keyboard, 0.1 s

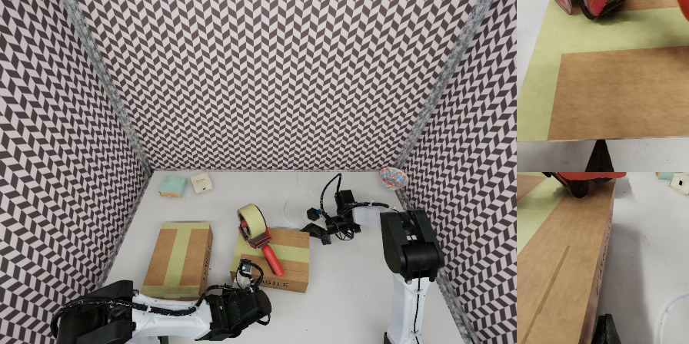R 145 795 466, -89 46 1, 0 -2 100, 0. L -52 798 298, 12 62 78, 98 5 -19, 0. Camera 856, -1 72 70, 100 1 0

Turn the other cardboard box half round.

R> d4 s11 e1 l1 L> a6 w6 k1 e2 j1
